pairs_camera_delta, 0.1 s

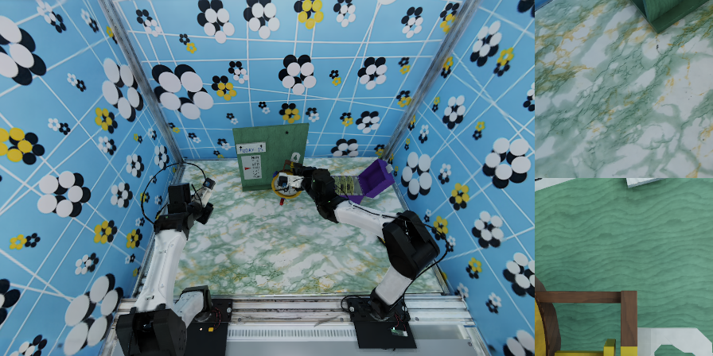R 114 -44 875, -40 -61 68, 18 -78 -60, 15. L -230 98 812, 12 -10 99, 88 46 -5, 36. Camera 893, -2 -64 -77

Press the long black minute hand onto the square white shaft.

R: position x=-8 y=-56 z=-38 rotation rx=+11.4 ry=-4.0 rz=-9.6 grip=-15 | L: grip=+1
